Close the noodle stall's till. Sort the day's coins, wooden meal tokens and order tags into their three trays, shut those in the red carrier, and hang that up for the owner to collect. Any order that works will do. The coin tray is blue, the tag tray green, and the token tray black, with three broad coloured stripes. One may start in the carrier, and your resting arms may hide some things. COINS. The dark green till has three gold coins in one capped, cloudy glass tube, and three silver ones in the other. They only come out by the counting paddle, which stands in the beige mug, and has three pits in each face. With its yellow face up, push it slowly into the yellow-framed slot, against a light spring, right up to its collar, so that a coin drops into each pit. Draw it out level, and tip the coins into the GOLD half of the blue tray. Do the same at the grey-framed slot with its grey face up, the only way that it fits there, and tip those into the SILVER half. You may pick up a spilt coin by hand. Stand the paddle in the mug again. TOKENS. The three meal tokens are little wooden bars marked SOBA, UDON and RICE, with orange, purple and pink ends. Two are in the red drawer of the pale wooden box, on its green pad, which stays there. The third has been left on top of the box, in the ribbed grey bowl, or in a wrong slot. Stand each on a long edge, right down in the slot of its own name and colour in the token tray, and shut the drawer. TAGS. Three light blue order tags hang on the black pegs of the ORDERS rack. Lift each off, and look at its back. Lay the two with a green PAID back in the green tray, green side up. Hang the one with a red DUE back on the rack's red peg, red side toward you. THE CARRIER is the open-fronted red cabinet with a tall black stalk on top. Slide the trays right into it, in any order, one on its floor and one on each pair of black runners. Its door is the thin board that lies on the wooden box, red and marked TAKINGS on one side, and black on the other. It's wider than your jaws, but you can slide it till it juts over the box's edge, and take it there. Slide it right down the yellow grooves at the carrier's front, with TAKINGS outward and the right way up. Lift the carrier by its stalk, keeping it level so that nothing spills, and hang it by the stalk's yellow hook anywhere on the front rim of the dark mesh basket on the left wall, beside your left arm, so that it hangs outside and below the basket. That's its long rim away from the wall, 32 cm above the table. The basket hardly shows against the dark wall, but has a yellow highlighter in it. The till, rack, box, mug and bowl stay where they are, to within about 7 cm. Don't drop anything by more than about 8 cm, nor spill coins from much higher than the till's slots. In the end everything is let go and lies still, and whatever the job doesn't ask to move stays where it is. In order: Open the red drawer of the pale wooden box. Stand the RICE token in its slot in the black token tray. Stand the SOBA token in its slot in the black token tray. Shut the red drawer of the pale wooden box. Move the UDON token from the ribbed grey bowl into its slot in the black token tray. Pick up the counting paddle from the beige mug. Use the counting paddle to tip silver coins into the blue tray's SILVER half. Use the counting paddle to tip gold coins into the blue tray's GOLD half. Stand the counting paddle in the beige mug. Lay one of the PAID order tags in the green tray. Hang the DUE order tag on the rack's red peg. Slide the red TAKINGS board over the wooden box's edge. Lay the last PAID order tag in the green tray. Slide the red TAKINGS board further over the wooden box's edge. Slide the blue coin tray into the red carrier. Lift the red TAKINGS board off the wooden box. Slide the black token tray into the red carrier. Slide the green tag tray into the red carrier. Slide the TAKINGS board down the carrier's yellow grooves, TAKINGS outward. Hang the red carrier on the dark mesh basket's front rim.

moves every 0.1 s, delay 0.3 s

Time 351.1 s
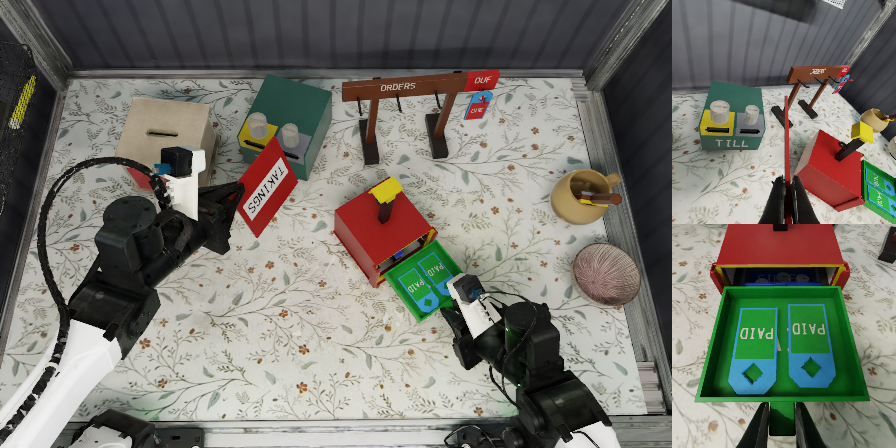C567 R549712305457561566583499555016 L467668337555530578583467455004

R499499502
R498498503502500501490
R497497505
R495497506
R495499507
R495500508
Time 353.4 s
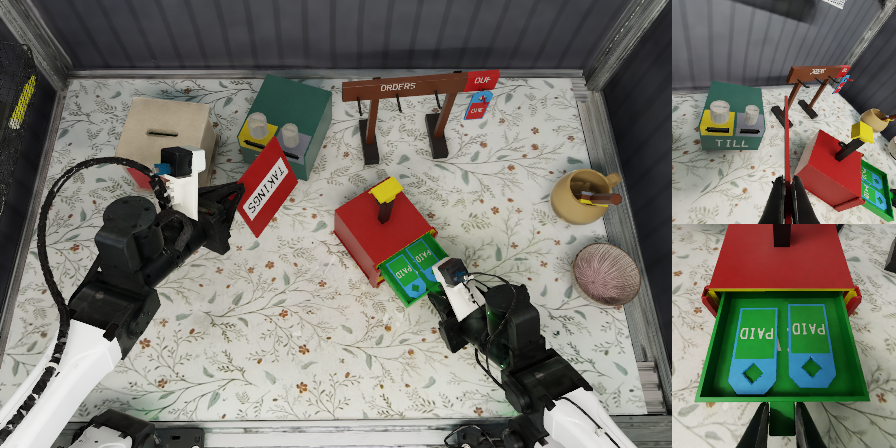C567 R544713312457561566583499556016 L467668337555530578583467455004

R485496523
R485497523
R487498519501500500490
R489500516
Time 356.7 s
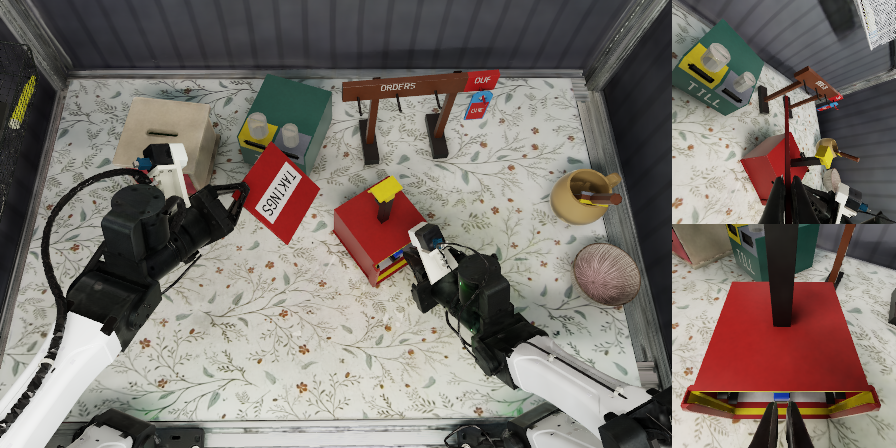C567 R534708327451547574583498556005 L468668337554539574561421497004

R498486482507491484500 L506506496483495485497
R496477484510490483500 L504506497482494484497
R497479487509491485500 L503505498485495486497
R493483490508489483500 L503505498484495485497
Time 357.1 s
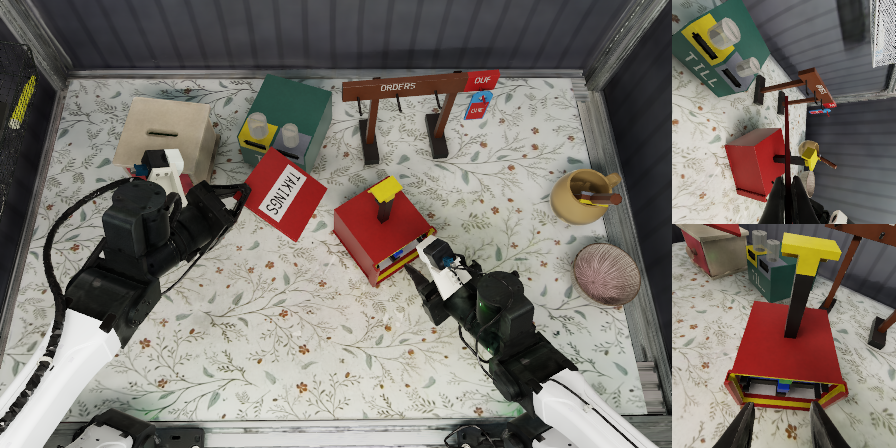C567 R535698321449541576578486561036 L469668336556541572547413514004

R489490492507487479500 L503506498482494483497
R482488493508484477500 L504506498480493482497
R479483495510482477500 L504505498479493481497
R477482495510482477500 L504505497479493480497
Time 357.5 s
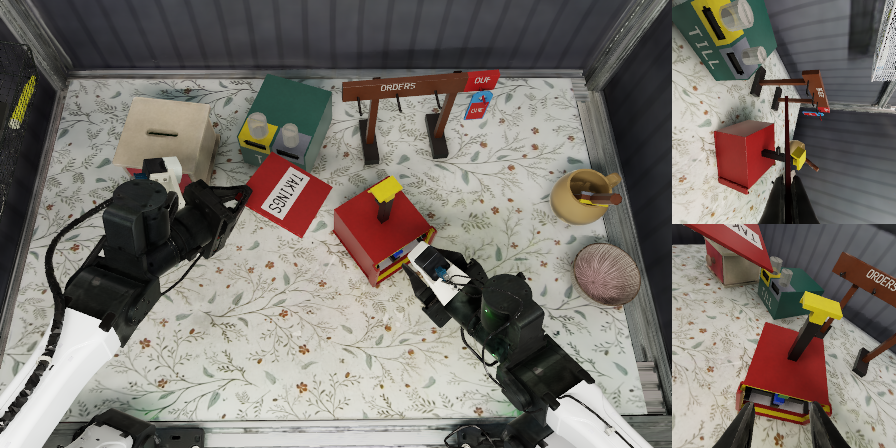C567 R531687319445536575569470566036 L469668336557543570533410527004

R476483494510481477500 L504506496478493479497
R476483494511480477500 L504506495479493480497
R477484494511480478500 L504505495481494481497
R477485494511480478500 L504504495485495485497
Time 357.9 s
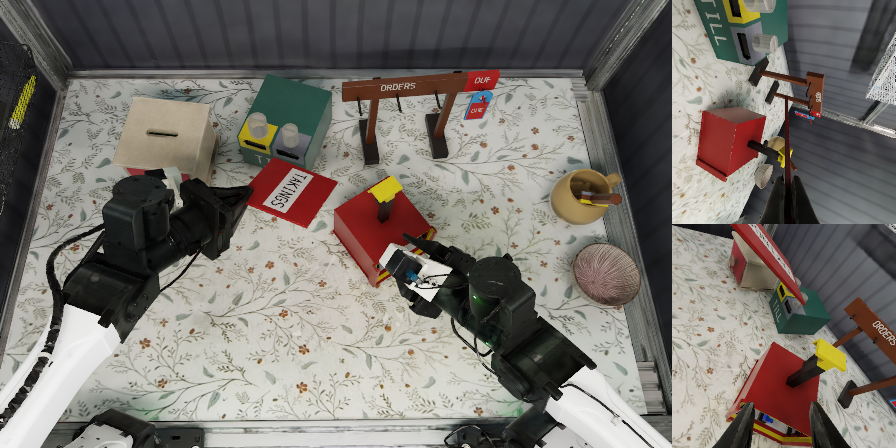C567 R523677318439538569550450571036 L470668336559544568515411544004

R476484493511480478500 L502504495488497488497
R476484493511480477500 L502504496492498492497
R477484493511480477500 L502504496494500495497
R479487495510482480500 L501505496496500497497
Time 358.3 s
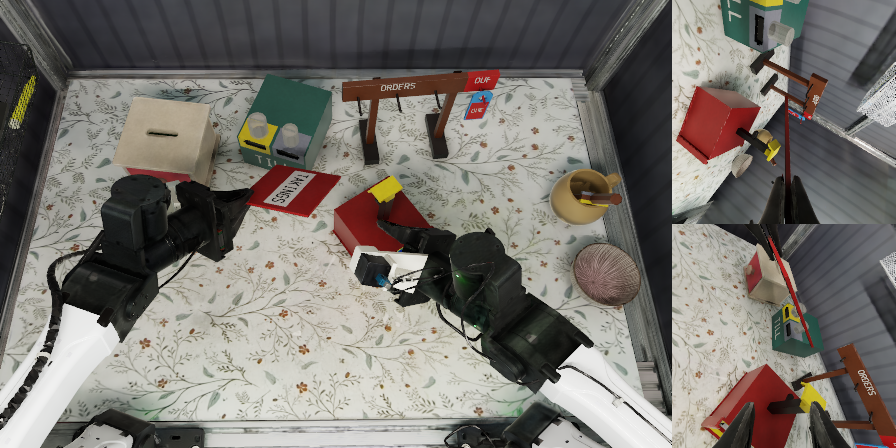C567 R515668319435540564530436570036 L470668335562543566498417556003

R483492496508485483500 L501504496497501498497
R486497496506487485500 L501505497497501499497
R490502495504490488500 L501505497
R491507498502493491500 L501505497
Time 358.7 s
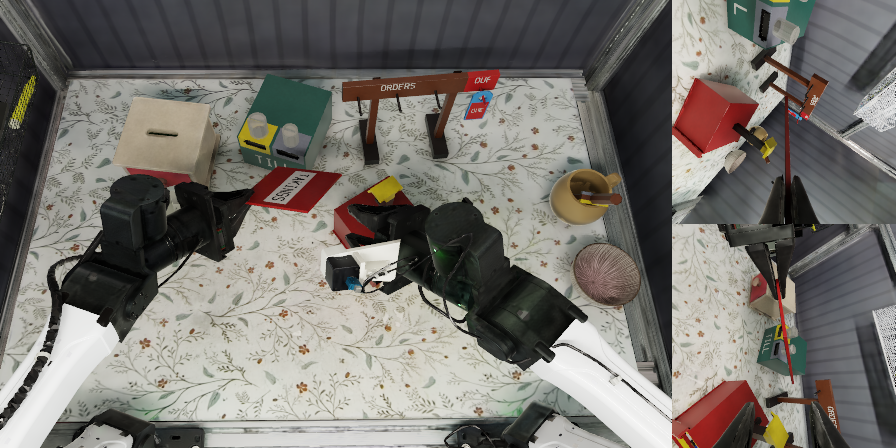C567 R505656320431543558504422562036 L471668335563543565492420560004

R492512500501496493500 L500505498
R492513503500497495500 L500505498
R493511504500498496500 L500504498
R495506504501499497500 L499503499
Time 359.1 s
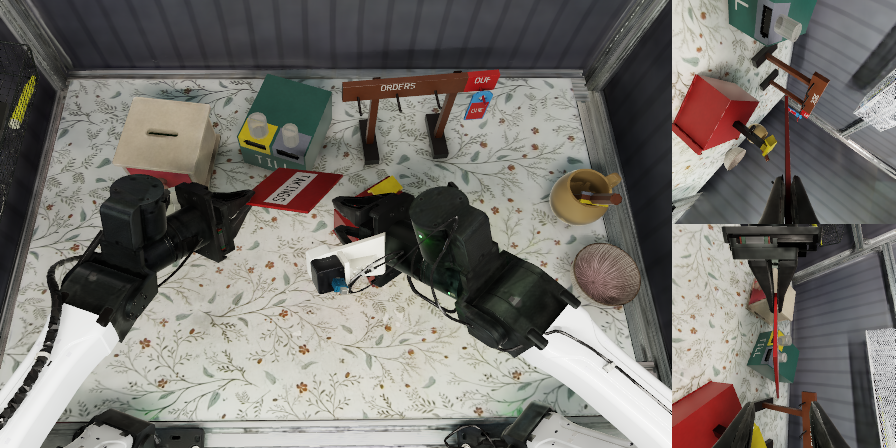C567 R501653320430544556494418557036 L471668334564543564492421561004

R495504504 L499502499
R495505504
R494507504500499498500
R495507503
